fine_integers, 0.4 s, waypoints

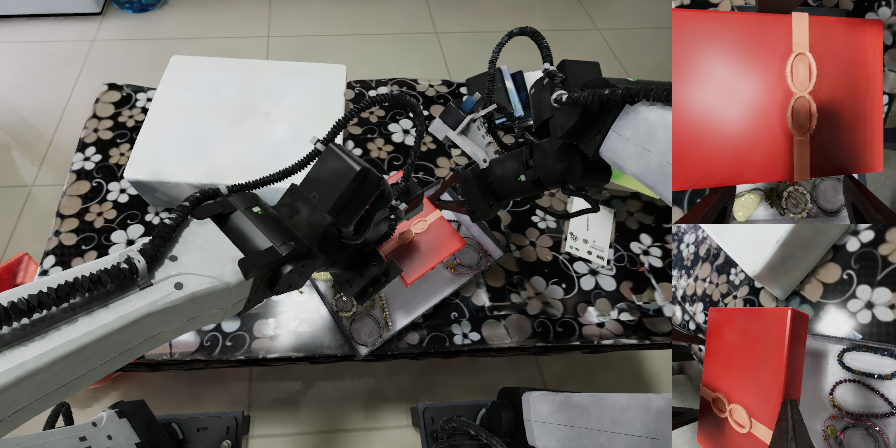R 301 -163 146, 18 60 -78, 61 -69 -40, 0. L 232 -65 123, 25 -53 -81, -86 -51 6, 77. Camera 52 0 566, 46 -3 -89, -4 -100 2
30138,-16303,14617,-24138,-7551,-4963,0,23161,-6513,12253,23523,-13167,7062,7701

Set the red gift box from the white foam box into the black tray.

27557,-17044,11924,-24228,-7759,-4877,0,23879,-9210,12618,22650,-12502,9065,7596
